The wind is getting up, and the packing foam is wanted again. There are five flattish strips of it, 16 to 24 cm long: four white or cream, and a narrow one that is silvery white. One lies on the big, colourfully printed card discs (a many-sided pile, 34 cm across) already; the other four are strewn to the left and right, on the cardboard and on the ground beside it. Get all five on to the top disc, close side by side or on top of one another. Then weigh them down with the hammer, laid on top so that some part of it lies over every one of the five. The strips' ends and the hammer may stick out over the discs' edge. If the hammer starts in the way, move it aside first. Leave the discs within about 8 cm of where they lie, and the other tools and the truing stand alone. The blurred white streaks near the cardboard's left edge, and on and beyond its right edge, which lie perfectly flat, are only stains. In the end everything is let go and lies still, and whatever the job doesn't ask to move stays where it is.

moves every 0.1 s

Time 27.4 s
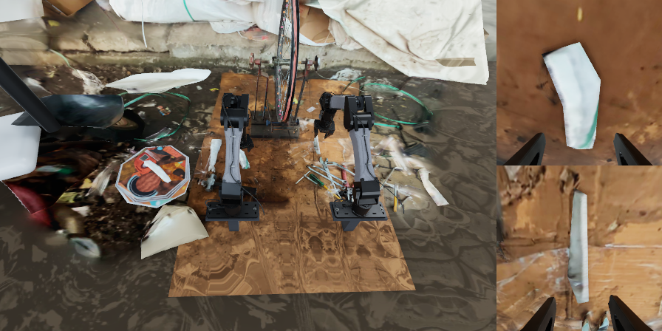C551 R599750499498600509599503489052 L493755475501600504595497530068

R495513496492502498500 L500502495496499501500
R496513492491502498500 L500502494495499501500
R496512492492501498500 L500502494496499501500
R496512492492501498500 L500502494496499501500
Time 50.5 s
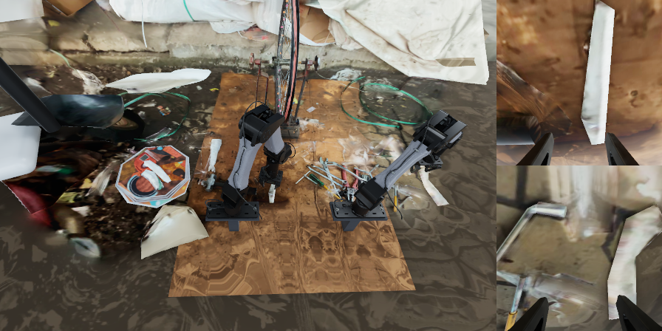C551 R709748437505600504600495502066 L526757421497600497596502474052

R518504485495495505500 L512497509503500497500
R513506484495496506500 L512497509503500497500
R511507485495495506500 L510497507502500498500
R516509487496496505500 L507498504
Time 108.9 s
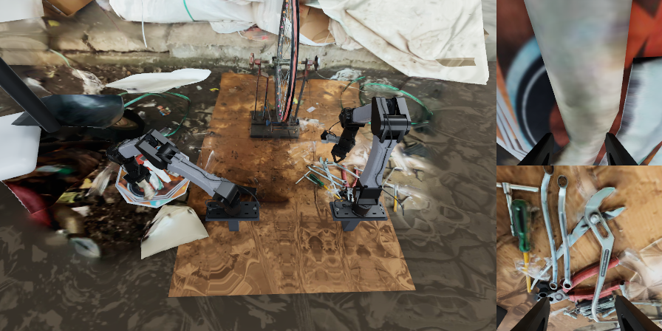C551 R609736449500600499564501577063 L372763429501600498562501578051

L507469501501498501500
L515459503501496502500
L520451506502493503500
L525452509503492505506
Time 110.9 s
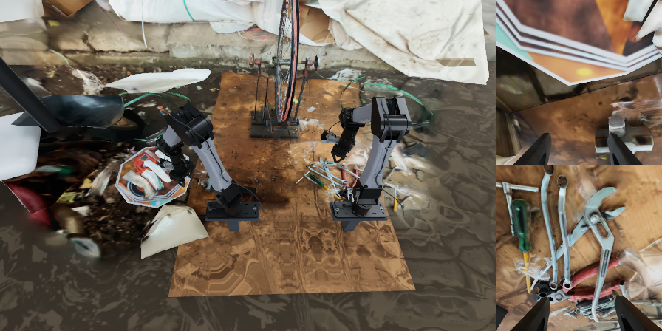C551 R609736449500600499564501577063 L428747424505600494541504591057

L532490516507490506500
L533491516507490506500
L533492516507490505500
L534493515507490505500
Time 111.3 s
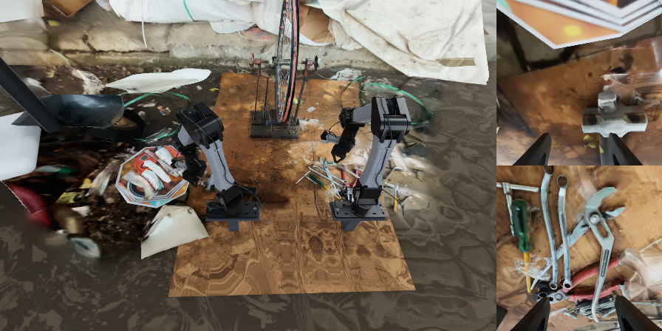C551 R609736449500600499564501577063 L444746424504600494534505594057

L535494515507490504500
L536495515507490504500
L522495516507491504500
L520496515507491503500
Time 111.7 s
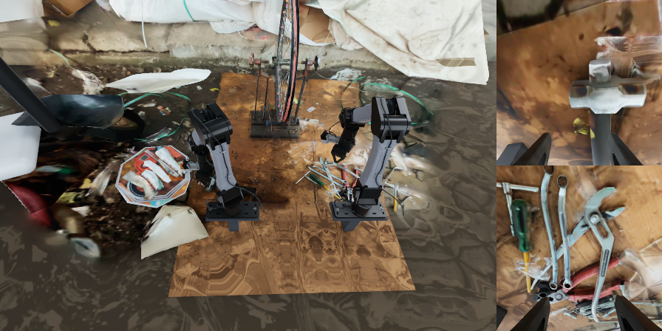C551 R609736449500600499564501577063 L456747424503600494529505595057

L518498515507491503500
L521498513506492503500
L515497514506494502500
L511498515507494502500
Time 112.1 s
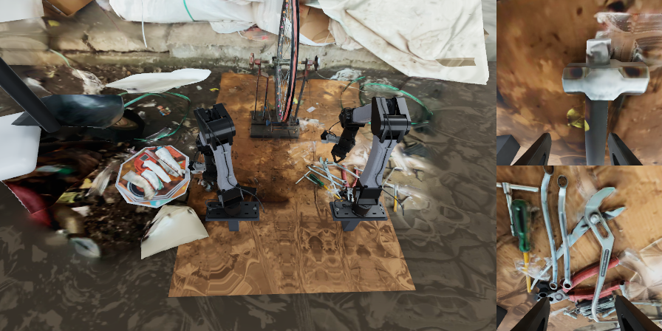C551 R609736449500600499564501577063 L462748424502600493525506597057

L509499514507494502500
L511499513507495502500
L510498514507496502500
L508498515507496502500
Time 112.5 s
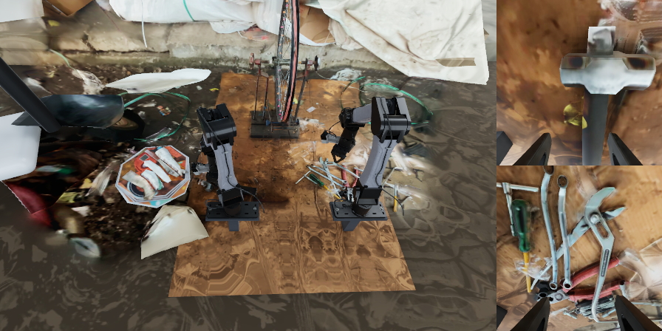C551 R609736449500600499564501577063 L465749423502600494521506598057

L507498515507496502500
L507498514506497501500
L508498513506497501500
L506498512506498501500
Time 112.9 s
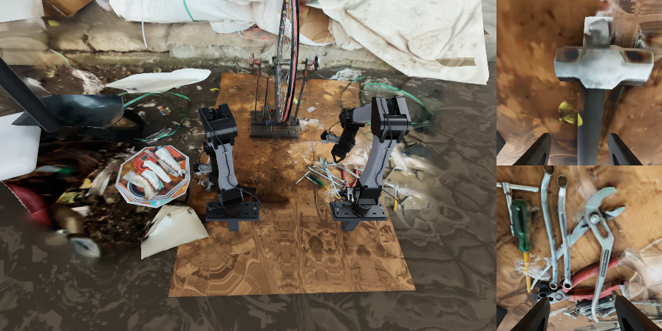C551 R609736449500600499564501577063 L468750424501600495519505598057

L504497511506498501500
L501497511505498501500
L501496512505499501500
L501496513506500501500
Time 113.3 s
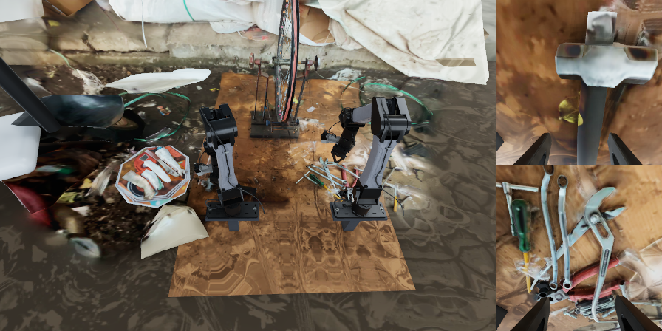C551 R609736449500600499564501577063 L468750424501600495517505598057

L501496513506500501500
L500496511505500501500
L500496508504500500500
L500498504
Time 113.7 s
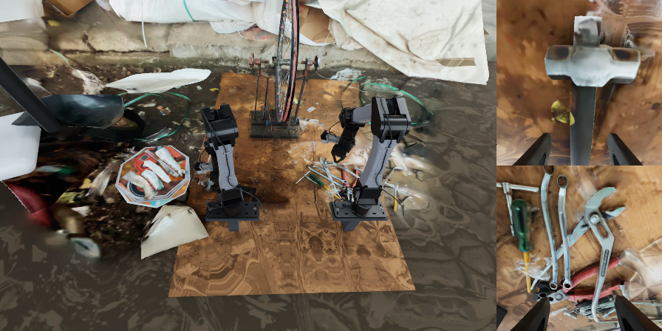C551 R609736449500600499564501577063 L468749427500600499517501598057

L501499502
hold
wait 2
L501510499
L501520499500501500500
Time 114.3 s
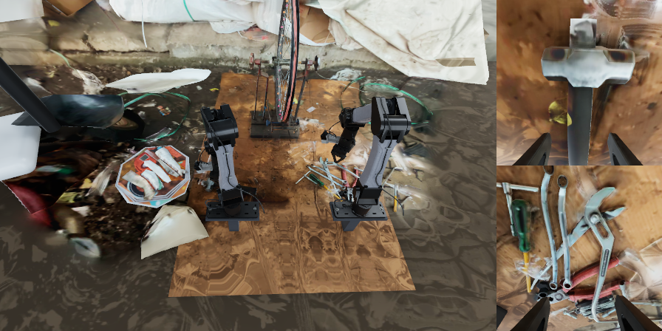C551 R609736449500600499564501577063 L468749428499600501517499598057

L502526498
L503530497498502500500
L502527498
L500524500
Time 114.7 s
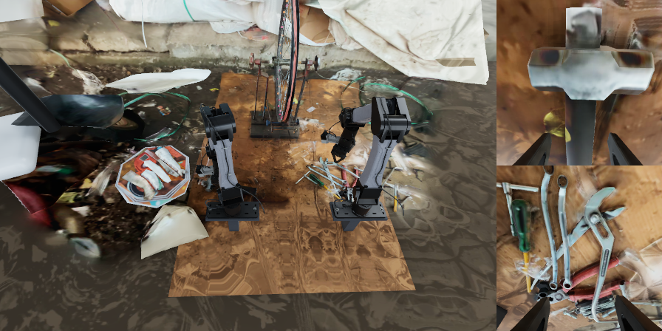C551 R609736449500600499564501577063 L469757427499600501518500598057

L500521500
L500520498
L500518497
L501517496
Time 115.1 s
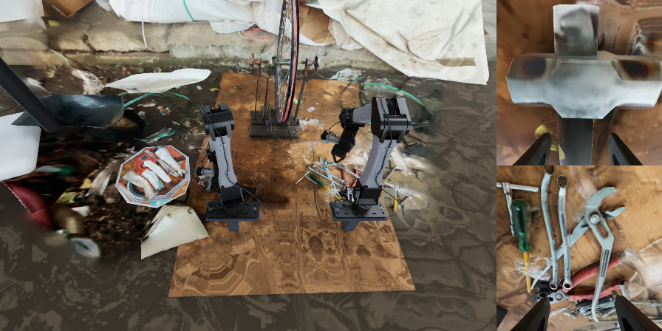C551 R609736449500600499564501577063 L468760428499600502519498598057

L501513495
L501510494497501499500
L502508494497501499500
L502507492496501499500
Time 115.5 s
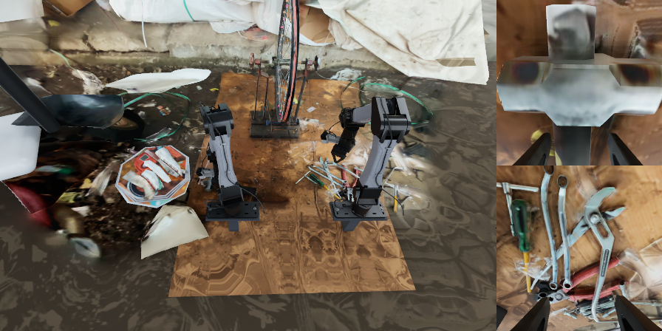C551 R609736449500600499564501577063 L468762429499600503519497598057

L502507492496500499500
L502507492496500499500
L501506494497501499460
L500503497498500500460
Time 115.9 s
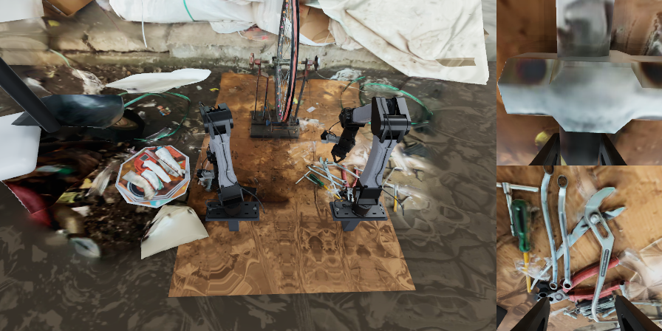C551 R609736449500600499564501577063 L469763427500600500519500598036

L500501499500500500463
L500501499499500500467
L500501499500500500467
L500501499500500500467
L500497499
L500493499
L500486499
L500479499
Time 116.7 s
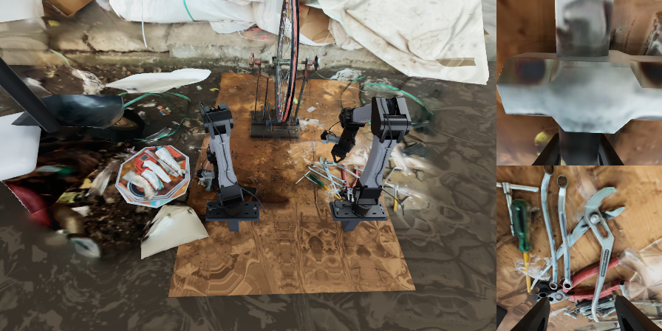C551 R609736449500600499564501577063 L469763427500600500519500598034

L500470499
L500461501
L499455503
L499453503
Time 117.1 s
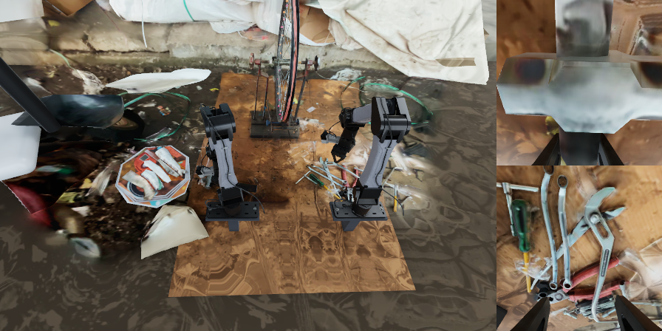C551 R609736449500600499564501577063 L469755426500600500519500598034

L499463502
L499474503
L498482507
L497483511
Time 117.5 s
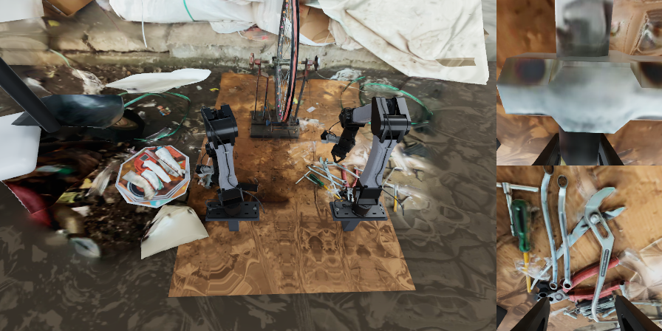C551 R609736449500600499564501577063 L470751423501600496518504598034

L496483514504501501490
L495483515504501501490
L495485515505501501490
L496490511504501501490
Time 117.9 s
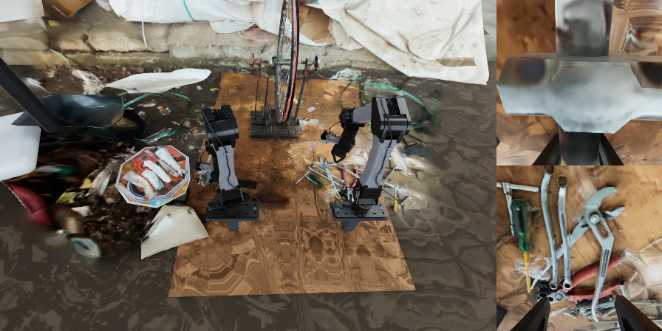C551 R609736449500600499564501577063 L469748426500600499519501598034

L499495505
hold
L500500498
hold
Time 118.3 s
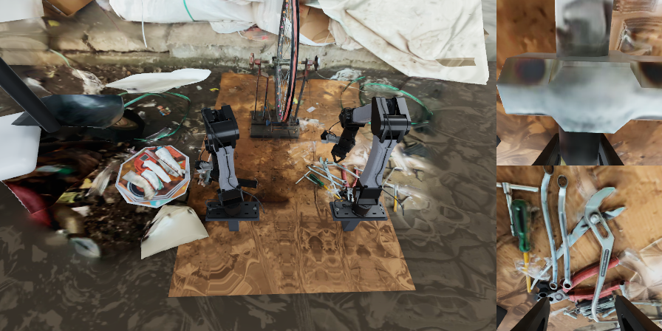C551 R609736449500600499564501577063 L469747426500600498520501598034

L499500502
L500500503
L499500503
L486493505501493500490
L473486506501487500490
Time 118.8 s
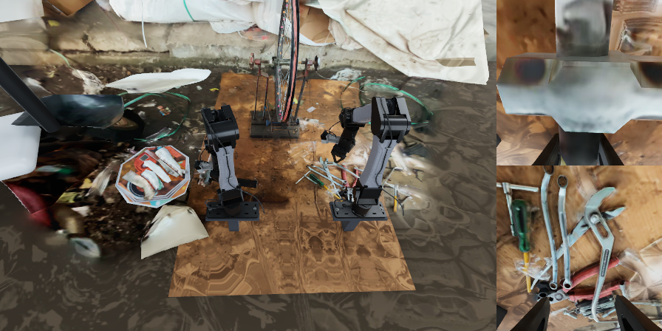C551 R609736449500600499564501577063 L468747427501600499517501598034

L474486506501487501490
L467487506501487501490
L465490503499487501490
L460491500498484500490
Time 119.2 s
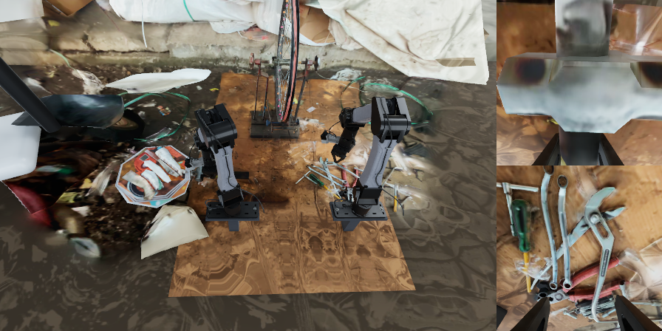C551 R609736449500600499564501577063 L459742430500600502505498600034

L456495501497484500490
L457501502496486499490
L464506500495489498490
L465507498496489498490
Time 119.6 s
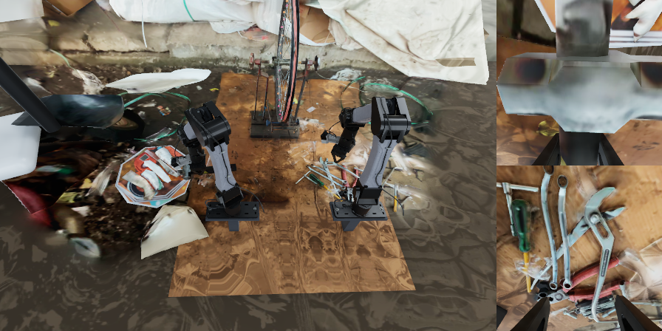C551 R609736449500600499564501577063 L444739433499600503488497599034

L465507498496488498490
L461507500496486498490
L458507502497485499490
L457506503498485499490
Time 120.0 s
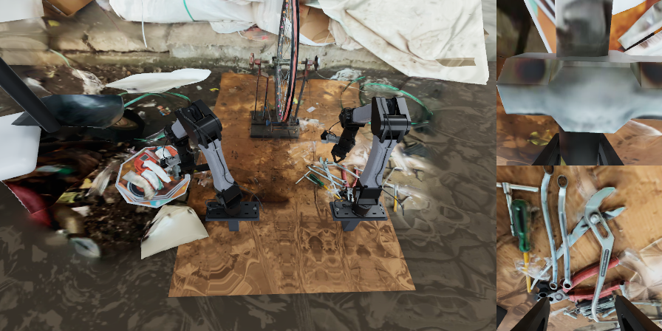C551 R609736449500600499564501577063 L431740435500600502475498597034

L458506502498483499490
L459507501497482498490
L460507501497482498490
L460507500497482498490
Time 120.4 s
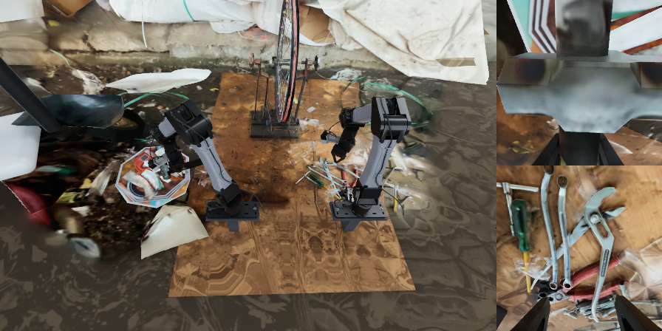C551 R609736449500600499564501577063 L418740437499600503463497593034

L460507500497481498490
L459507500497482498490
L459508499497483498490
L459509499497483498490
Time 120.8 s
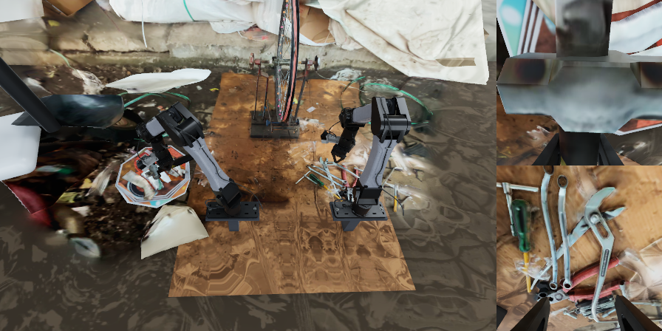C551 R609736449500600499564501577063 L403740440499600503448497585034

L460509498497483498490
L460511498497481498490
L460512498497480498490
L462515498497479497490
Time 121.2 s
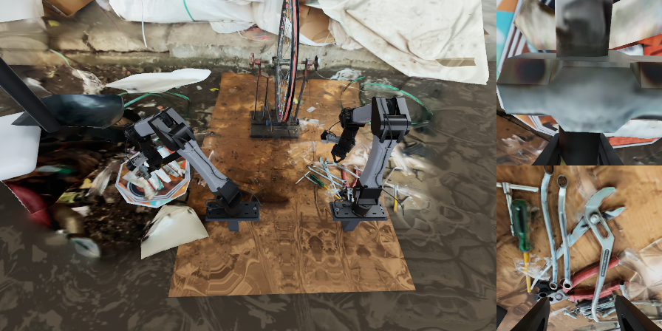C551 R609736449500600499564501577063 L391742442499600503437497578034

L467516496497480497490
L476514494497482497490
L489517492497487497490
L498519492497491497490
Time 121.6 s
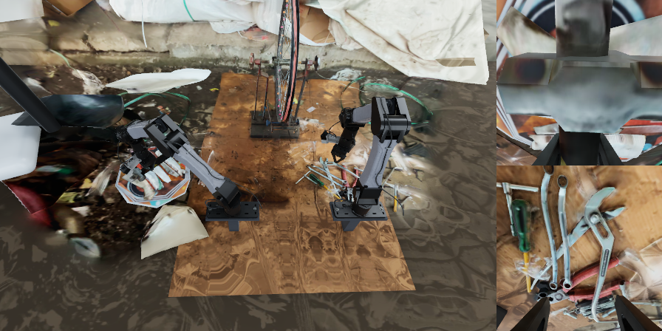C551 R609736449500600499564501577063 L381746443500600502426498567034

L501517493497494498490
L500518494497495499490
L499519494498496499490
L498520495498496500490
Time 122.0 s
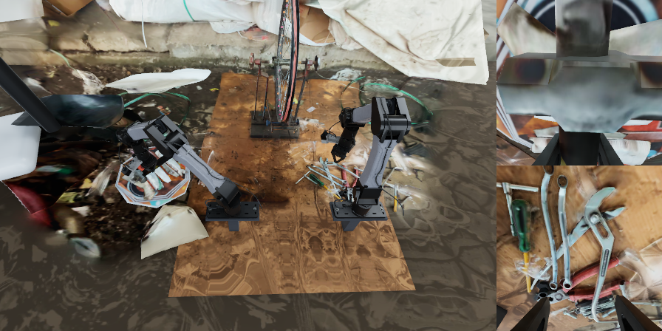C551 R609736449500600499564501577063 L382748443501600501425500566034

L498519495498497500490
L497519496498497500490
L496520496499497501490
L496519497499497501490
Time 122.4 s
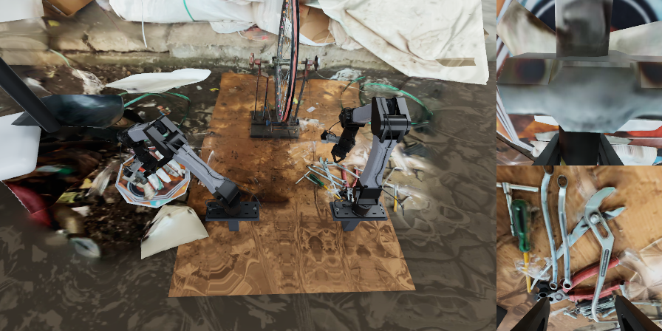C551 R609736449500600499564501577063 L382750442503600501425502566034

L495518497499497502490
L495517496499497502490
L496517496499497501490
L497516495498497501490
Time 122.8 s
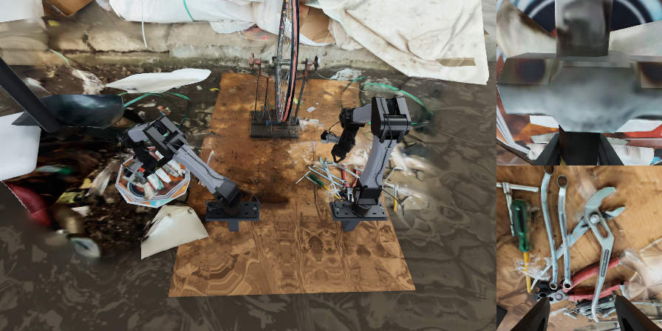C551 R609736449500600499564501577063 L381751443501600501425500566034

L499516495498497500490
L498515495498497500490
L498514495498497501490
L498512495499497501490
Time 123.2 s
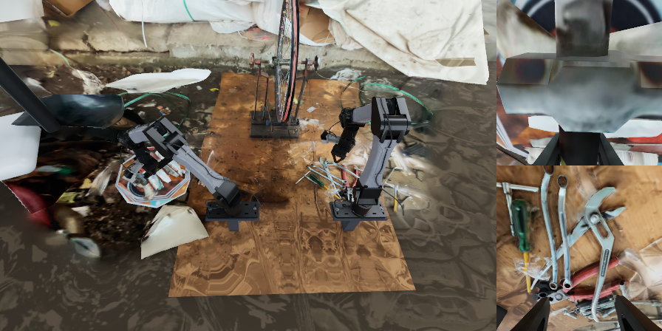C551 R609736449500600499564501577063 L382754443502600501424501565034

L498508495499497501490
L498504496
L497501497
L498500498
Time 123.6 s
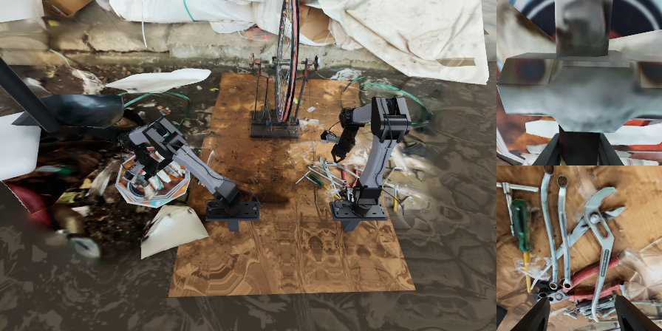C551 R609736449500600499564501577063 L381755442501600500423500564034

hold
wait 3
L501503500
L501506500
L501507500
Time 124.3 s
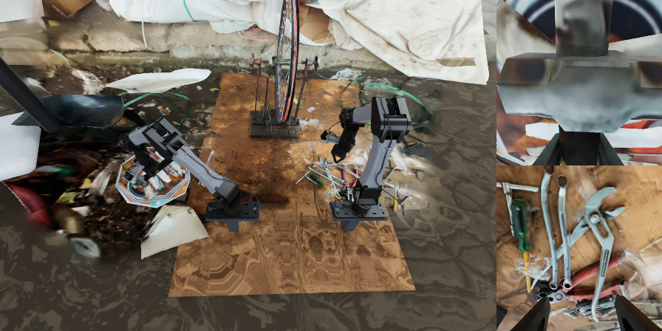C551 R609736449500600499564501577063 L381756441501600500423501563034

L501508500
L500509500
L500507501
L500508501
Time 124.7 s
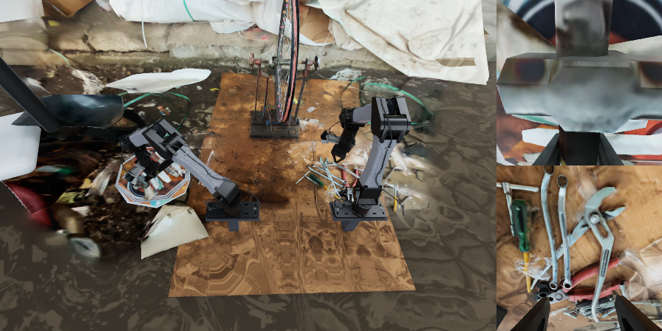C551 R609736449500600499564501577063 L381758441501600500423501563034

L501509500
L500507501
L500508500
L500509500
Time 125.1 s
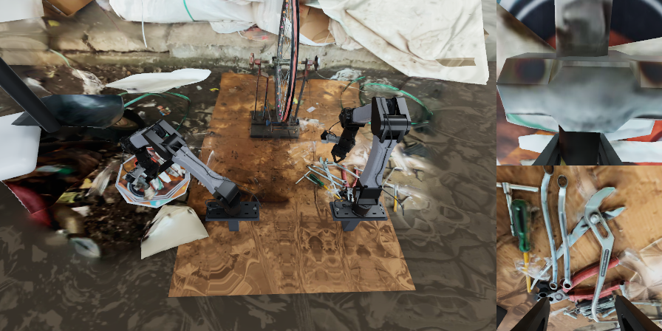C551 R609736449500600499564501577063 L381760441501600500423501563034

L500508501
L501509500
L501511500
L501512500
L502515500
L502517499
L500500500
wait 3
L499502501500500501508
L499502501
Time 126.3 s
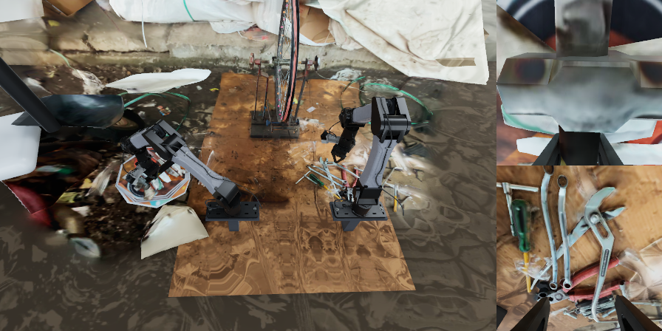C551 R609736449500600499564501577063 L381761441501600500423501563034

L499504501
L498504501
L498505501500500501514
L498506501
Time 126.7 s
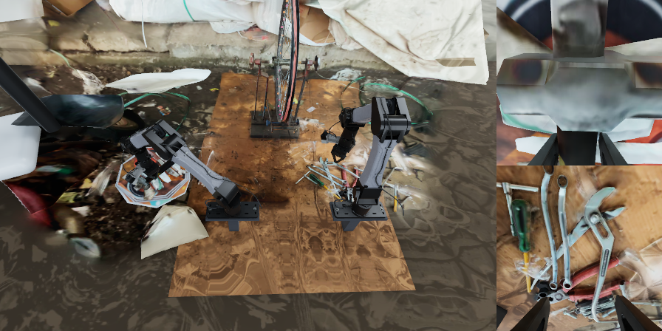C551 R609736449500600499564501577063 L381761442501600500423500563039

L500507500500500500514
L504509498499500499506
L504510497
L505510497
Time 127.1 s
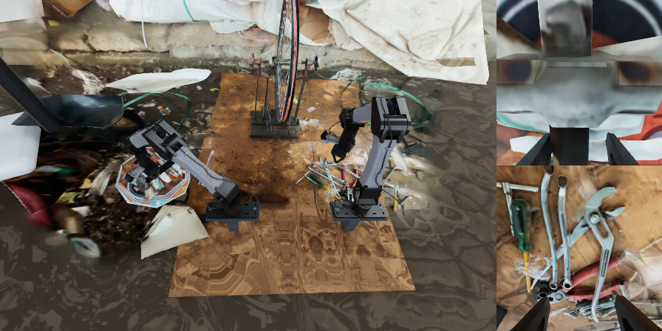C551 R609736449500600499564501577063 L379760443499600501423498563053

L505510496
L506510496
L506504496
L506499496
L506490496
L506481496
L507470496
L507458496
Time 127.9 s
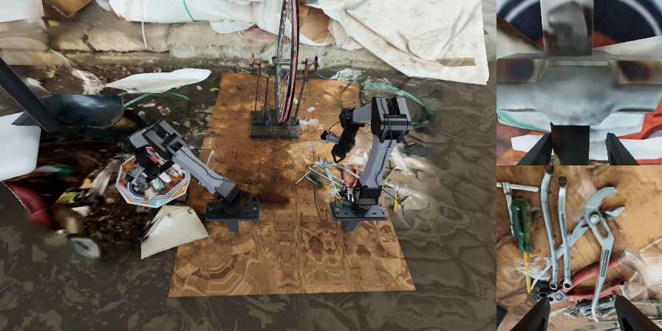C551 R609736449500600499564501577063 L379759442499600501423499563053

L513449492499500498539
L519445488499500499539
L527447483499500498520
L533454480498500496500
